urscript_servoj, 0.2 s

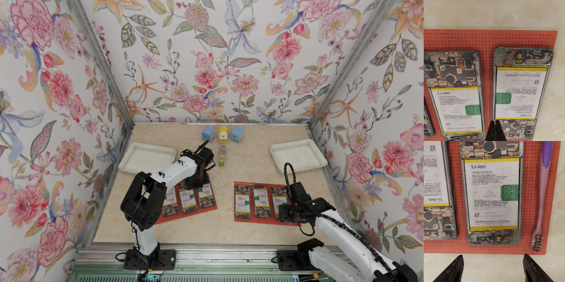R joints 19 54 31 -54 5 20, 163 -265 59, 24 -1 -97, -4 -100 0, 57. L joints -32 105 74 -56 -3 -47, 294 131 62, 8 2 -100, 27 -96 1, 0. Camera -113 67 913, 63 -1 -78, 0 -100 1
servoj([0.3238, 0.9383, 0.5359, -0.9405, 0.0872, 0.3570]) # right
rq_move(98) # right
servoj([-0.5563, 1.8350, 1.2917, -0.9796, -0.0488, -0.8237]) # left
rq_move(255) # left

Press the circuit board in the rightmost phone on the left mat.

rq_move(99) # right
servoj([-0.5261, 1.9555, 1.4367, -1.0165, -0.0382, -0.7677]) # left
